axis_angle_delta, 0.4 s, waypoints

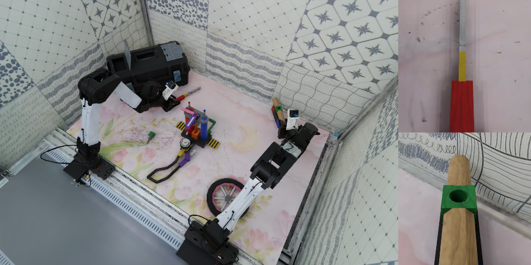R 645 -322 44, 74 59 -31, 62 -78 0, 24. L 491 210 17, 80 -31 -52, -36 -93 1, 37. Camera -131 -339 964, 46 30 -84, 54 -84 0

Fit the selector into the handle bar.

right rotation: 0.70 -0.49 0.53 0.1; gripper: 0.0
left position: 1.4 -0.5 -0.2; rotation: -0.12 -0.99 -0.01 1.1; gripper: 3.8
